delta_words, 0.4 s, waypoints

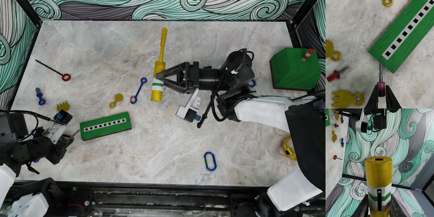R -11 461 302, -100 -7 0, 7 -94 -33, 28. L -315 648 195, 26 85 46, 82 6 -57, 11. Camera 698, -2 91 42, 100 2 0

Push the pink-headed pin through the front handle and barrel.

R right 3 down 16 away 1 tipnear 3 cw 1 tipright 1 close 28 L right 28 up 42 away 30 tipaway 8 cw 13 tipleft 6 close 11
